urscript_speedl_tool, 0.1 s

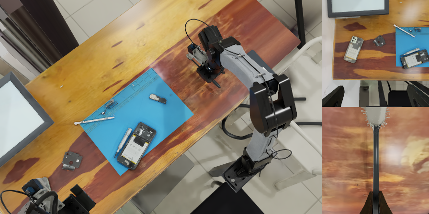R 178 1032 403, -4 100 6, 73 -1 68, 9. L -244 764 -45, -33 87 36, 75 1 66, 92. Camera 1090, 0 97 26, 100 0 0

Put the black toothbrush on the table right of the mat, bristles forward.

speedl(in_tool([-0.033, 0.038, 0.141, 0.05, -0.29, 0.20]), a=5) # right
rq_move(255) # right
speedl(in_tool([0.000, 0.000, 0.000, 0.00, 0.00, 0.00]), a=5) # left
rq_move(0) # left
